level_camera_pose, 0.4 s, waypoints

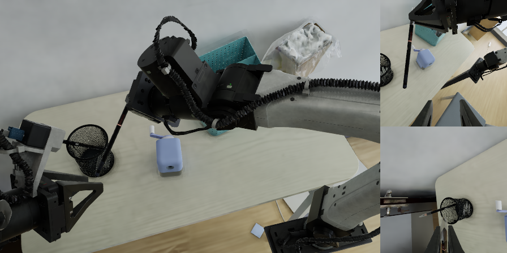R -102 504 376, -66 59 46, 70 71 7, 10. L -150 476 194, 65 53 55, 76 -42 -49, 34. Camera 739, 1 85 53, 100 -1 0
R474626344434559546570571507010 L463619298565553555576458451034

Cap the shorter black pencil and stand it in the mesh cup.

R463620352440548564578554532004 L462620298564554555577458452034
